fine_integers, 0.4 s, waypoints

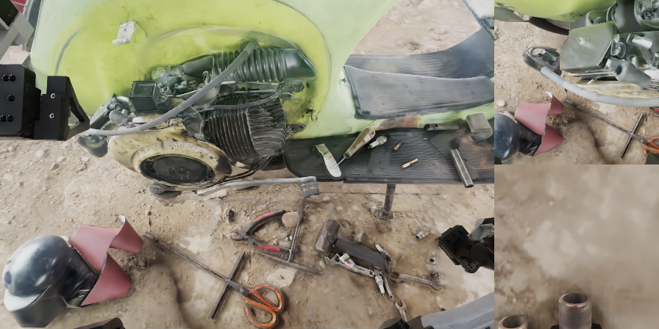R 240 -553 17, 41 -10 -91, -75 -60 -28, 19. L 268 257 506, 45 0 -89, 1 -100 0, 92. Camera 55 0 755, 52 0 -86, 0 -100 0
24007,-55271,1711,-26425,13595,-6427,1874,26840,25734,50621,30548,177,7304,9200

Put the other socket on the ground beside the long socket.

25024,-56858,1993,-26630,13351,-7242,412,26835,25725,50634,30544,171,7309,9200
